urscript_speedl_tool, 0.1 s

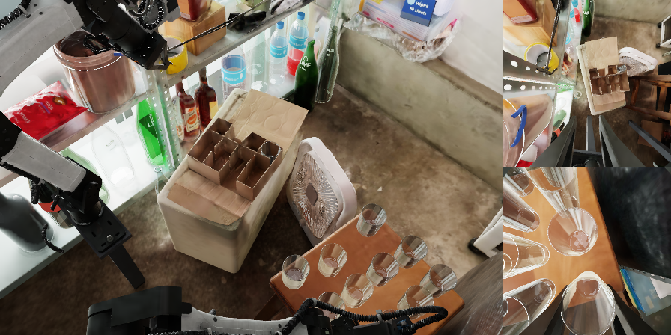R 195 791 137, 46 87 17, 34 1 -94, 50. L -193 586 664, 31 88 36, 77 -1 -63, 32. Camera 960, 0 83 56, 100 0 0

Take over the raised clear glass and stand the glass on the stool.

speedl(in_tool([0.003, 0.002, 0.000, 0.00, 0.00, 0.00]), a=5) # right
rq_move(238) # right
speedl(in_tool([0.000, 0.000, 0.000, 0.00, 0.00, 0.00]), a=5) # left
rq_move(170) # left
